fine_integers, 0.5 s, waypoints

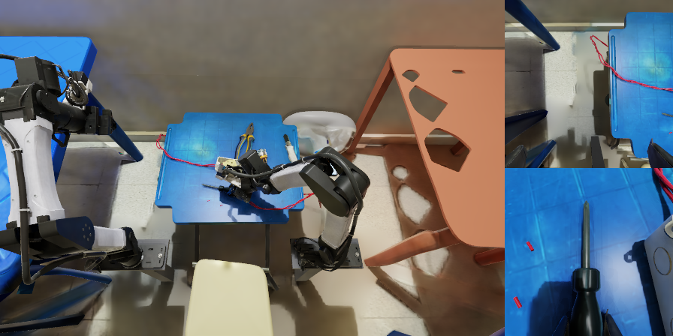R 229 7 17, 15 63 -76, 96 -27 -4, 25. L 275 355 329, 50 0 -86, -1 -100 -1, 92. Camera -183 -48 906, 49 -2 -87, -1 -100 2
22939,740,1732,-20763,-15465,-7319,2481,27547,35450,32927,-30303,217,-8189,9180

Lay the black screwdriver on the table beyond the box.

24063,1693,4974,-20461,-15401,-8188,738,27551,35449,32934,-30302,220,-8195,9180
